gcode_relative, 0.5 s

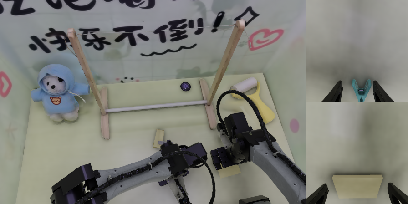R 183 -287 24, 2 1 -100, 18 -98 0, 93. L 147 -75 23, 1 -1 -100, -33 94 -1, 49. Camera 32 -18 852, 43 -2 -90, -7 -100 -1

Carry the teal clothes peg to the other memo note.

T1 G91 G1 X-0.3 Y0.4 Z0.2 A-0.2 B0.2 C-0.2 S93.2
T2 G91 G1 X-0.3 Y0.4 Z0.3 A0.0 B0.0 C0.0 S48.3
